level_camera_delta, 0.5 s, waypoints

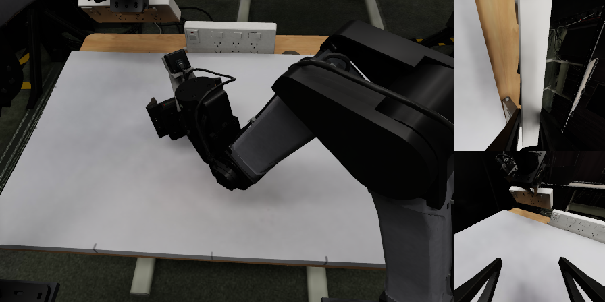R -108 460 455, -42 26 87, 90 -3 44, 91. L -204 415 696, 3 76 64, 5 -64 76, 29. Camera 552, -3 82 57, 100 4 0

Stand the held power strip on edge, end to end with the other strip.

R495495501502499504501 L493521490491499503471
